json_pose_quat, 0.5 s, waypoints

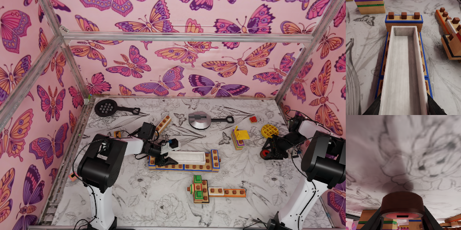R 354 -383 34, 5 40 -92, -99 13 0, 51. L 322 49 44, -2 -84 -54, -100 2 0, 52. Camera -116 71 879, 64 -1 -77, 0 -100 1
{"right": {"position": [0.354, -0.383, 0.034], "rotation": [0.156, -0.647, 0.734, 0.135], "gripper": 0.051}, "left": {"position": [0.322, 0.049, 0.044], "rotation": [0.342, 0.613, -0.628, 0.336], "gripper": 0.052}}

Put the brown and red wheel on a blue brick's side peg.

{"right": {"position": [0.350, -0.338, 0.066], "rotation": [0.268, -0.851, 0.441, 0.099], "gripper": 0.036}, "left": {"position": [0.322, 0.049, 0.041], "gripper": 0.037}}
